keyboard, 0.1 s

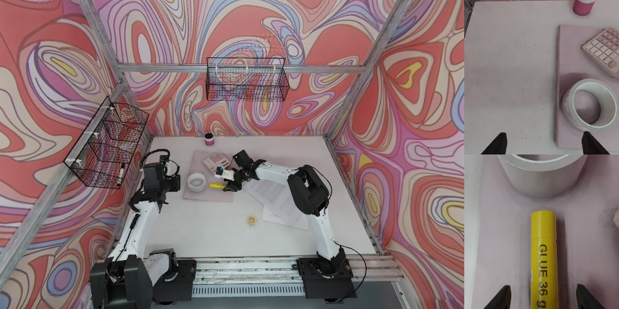R -26 834 480, -65 76 3, 7 2 100, 56. L -259 707 440, -1 67 74, 100 0 1, 64. Camera 873, 1 78 63, 100 -1 0

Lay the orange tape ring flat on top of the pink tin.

R> d9 r6 w1 e2 L> d8 f2 s4 e1
